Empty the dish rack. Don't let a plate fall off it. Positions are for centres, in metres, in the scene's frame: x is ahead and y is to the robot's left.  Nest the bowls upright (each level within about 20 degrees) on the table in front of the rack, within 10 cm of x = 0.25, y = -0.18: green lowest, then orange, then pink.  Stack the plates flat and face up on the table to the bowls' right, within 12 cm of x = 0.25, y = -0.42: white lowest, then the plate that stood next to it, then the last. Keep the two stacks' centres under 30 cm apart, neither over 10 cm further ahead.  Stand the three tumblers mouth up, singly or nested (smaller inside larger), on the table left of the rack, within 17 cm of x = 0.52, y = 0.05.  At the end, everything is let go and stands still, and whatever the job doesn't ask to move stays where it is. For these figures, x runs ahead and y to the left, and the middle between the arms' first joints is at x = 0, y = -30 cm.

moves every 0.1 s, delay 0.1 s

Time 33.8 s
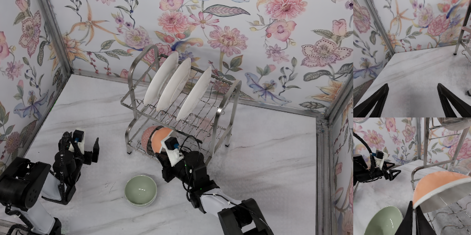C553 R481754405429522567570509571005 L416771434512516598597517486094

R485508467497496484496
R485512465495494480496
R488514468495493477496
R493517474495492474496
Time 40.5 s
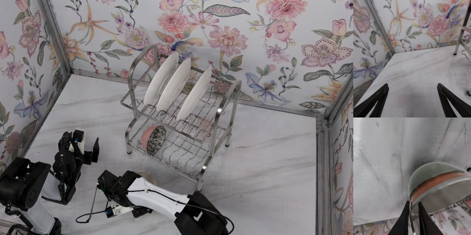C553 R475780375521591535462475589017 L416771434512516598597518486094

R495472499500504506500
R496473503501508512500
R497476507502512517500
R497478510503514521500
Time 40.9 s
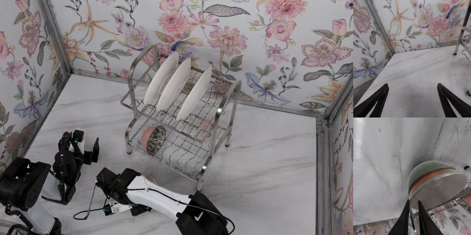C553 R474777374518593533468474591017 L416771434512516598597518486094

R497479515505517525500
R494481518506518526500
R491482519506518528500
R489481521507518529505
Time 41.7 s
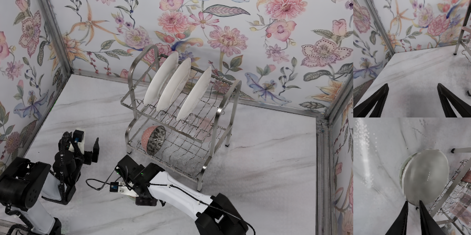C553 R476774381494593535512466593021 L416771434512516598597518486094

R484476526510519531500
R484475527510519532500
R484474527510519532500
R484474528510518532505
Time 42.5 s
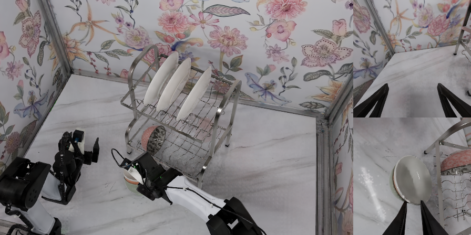C553 R475773391473582551559472576026 L416771434512516598597517486094

R485469525510517532500
R486469527510517532500
R488469528510517532500
R492469533510517532500
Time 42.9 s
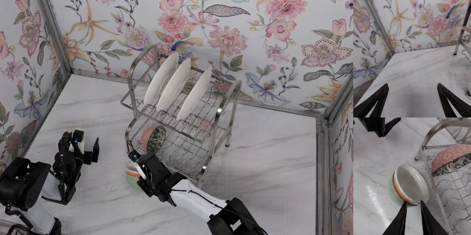C553 R474772396467573560576484562026 L416771434512516598597517486094

R496472535510516530500
R497473534510513526500
R496475531509510522500
R494478527509508518500
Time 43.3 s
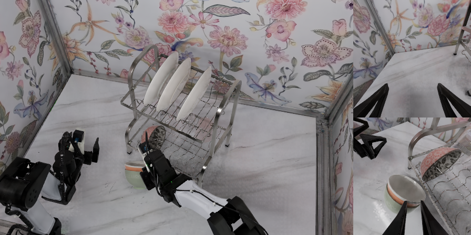C553 R476770403463564568587497550026 L416771434512516598597518486094

R495481524508506516500
R496483521507506514500
R498484521507505513500
R498485520507505512500
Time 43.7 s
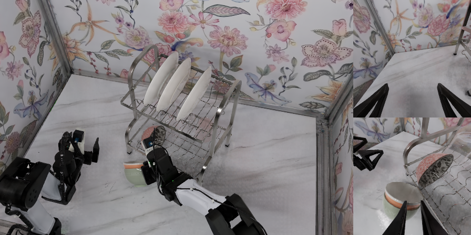C553 R475769407461559571589504545026 L416771434512516598597518486094

R499486520507505511500
R498486517506504510500
R497483514507503509500
R496482512507501508500
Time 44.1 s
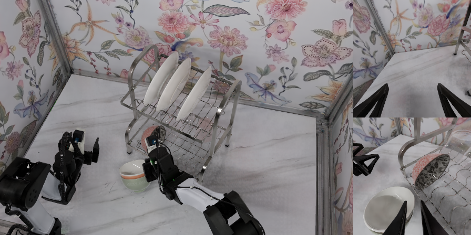C553 R476770409462557573591508541026 L416771434512516598597518486094

R496482511507501507500
R496482510506501506500
R496483510506500506500
R496485509506500505500
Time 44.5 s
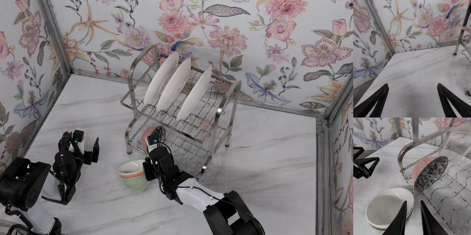C553 R476769410461555574591510540026 L416771434512516598597518486094

R496487507505500504500
R496490504503500503500
R497495502
R498497501
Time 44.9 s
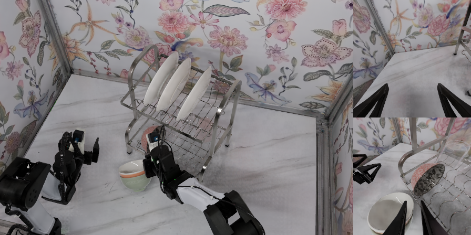C553 R476766412460551576591511540026 L416771434512516598597518486094

R498498500
R499498500
R499498500
hold
R499498500
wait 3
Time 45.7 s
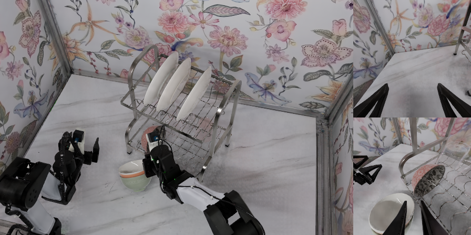C553 R475766412460550577591511540026 L416771434512516598597518486094

hold
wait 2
R499502502500496500500
R499504505500493501500
R497507511500486502500
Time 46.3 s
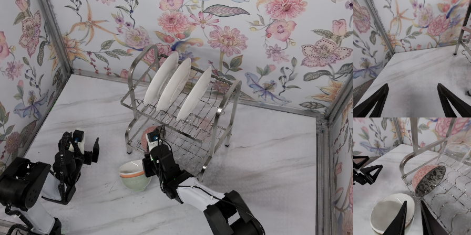C553 R475766412457550575590513542026 L416771434512516598597518486094

R497509516501481504500
R492508517502480504500
R488505513503481504500
R484501509504484504500
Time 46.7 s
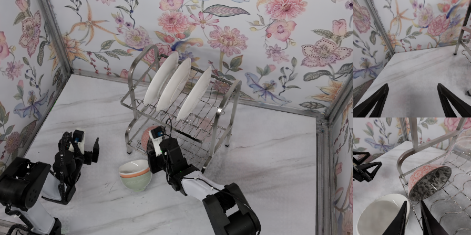C553 R476771418447551567583517553026 L416771434512516598597518486094

R485498506504488503500
R489498506504492502500
R492499507503494501500
R494501508503496501500
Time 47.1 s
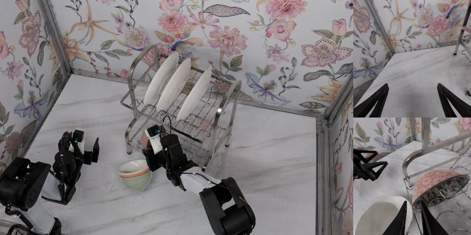C553 R472771419439549563577518561026 L416771434512516598597518486094

R495503508503497501500
R497503506502498500500
R498501505502498500500
R499498504503498500500
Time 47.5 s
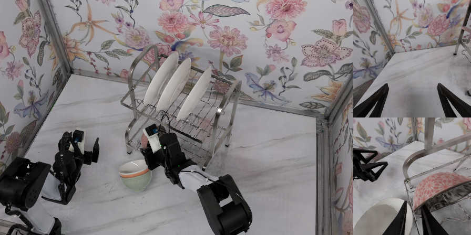C553 R470772421438548562576519562026 L416771434512516598597518486094

R500499502
hold
hold
R501501501
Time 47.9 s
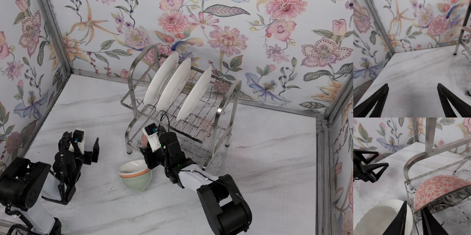C553 R470772421437547562576518563026 L416771434512516598597518486094

R501502501
R501502500
R501502499
R501502499
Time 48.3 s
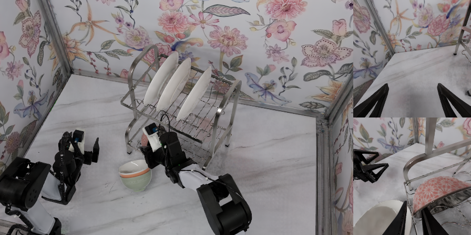C553 R470771422437547562575517564026 L416771434512516598597518486094

R500502499
R501502499
R501502499
R501503499499501500474
R500502499499501500474
R501503499499501500490
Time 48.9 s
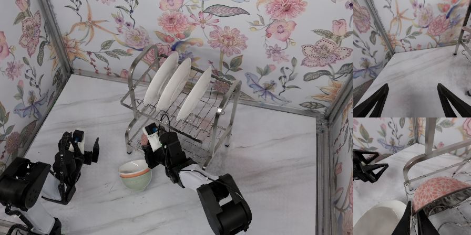C553 R470772421436547561575518564006 L416771434512516598597518486094

R501499501500501500495
R501499501500501500495
R501499501500501500495
R501498501501501501495
R501497501502501502495
R500495501503501505495
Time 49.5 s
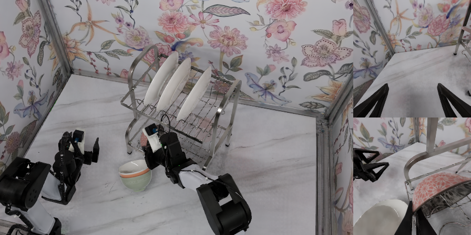C553 R470772421436547561575518564006 L416771434512516598597518486094

R499493502505501507495
R498491502506500509495
R497488503507500510495
R496486504507499511495
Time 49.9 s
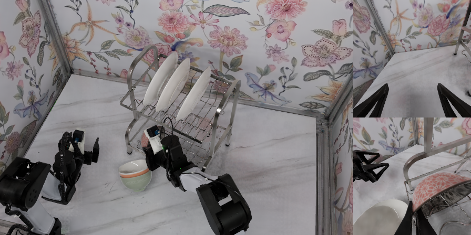C553 R471773421436542564575519563006 L416771434512516598597518486094

R494484504508499512495
R492480504508498512495
R491477504509497511495
R491473504508497510495
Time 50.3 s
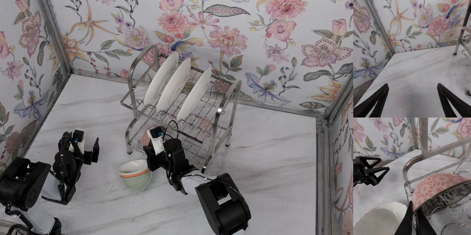C553 R470772422434535566575523562006 L416771434512516598597518486094

R491470504508497509495
R492472503508497508495
R493473503508497506495
R493474503508497506495
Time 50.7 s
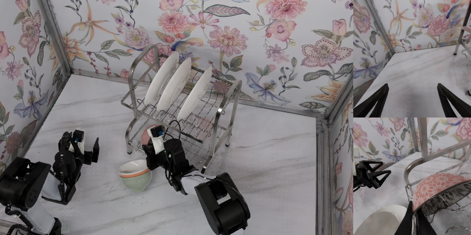C553 R470771422433532567574525562006 L416771434512516598597518486094

R493475502508497505495
R493476502508497505495
R493476502508497505495
R494478502507497504495
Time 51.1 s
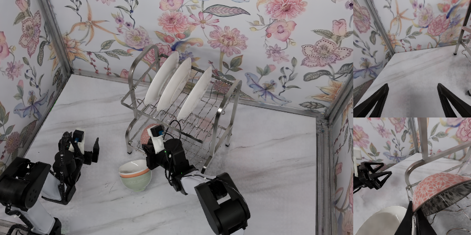C553 R469769422432530567573525563006 L416771434512516598597518486094

R496481502505498503495
R497486502504499502495
R498488502503500501495
R499489502
